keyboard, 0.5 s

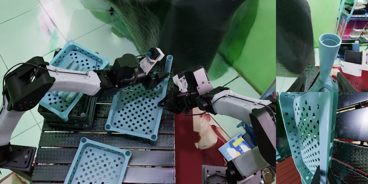R 90 922 440, -70 69 17, 67 72 -15, 11. L 92 866 557, 82 33 46, 50 -2 -87, 55. Camera 988, 0 88 47, 100 0 0

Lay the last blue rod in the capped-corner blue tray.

R> x11 L> d9 f5 w3 i1 e1 l1
